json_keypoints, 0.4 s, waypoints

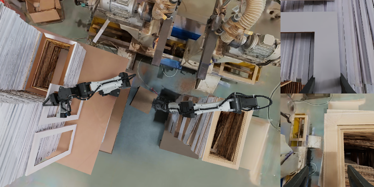R 146 -648 318, 5 -60 -80, -100 -4 -4, 67. L -177 490 403, -63 77 -12, 1 16 99, 37. Camera 5 10 1349, 3 -2 -100, 28 -96 3
{"right": {"points": [139.7, -576.0, 414.2, 189.5, -646.4, 320.1, 102.7, -649.7, 316.7]}, "left": {"points": [-101.4, 397.9, 417.5, -176.3, 494.9, 431.5, -177.0, 485.8, 375.3]}}

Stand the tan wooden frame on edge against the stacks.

{"right": {"points": [134.8, -571.2, 410.0, 179.5, -640.0, 312.4, 93.3, -641.7, 312.2]}, "left": {"points": [-102.7, 400.0, 413.4, -177.5, 494.1, 406.5, -177.5, 490.6, 386.8]}}
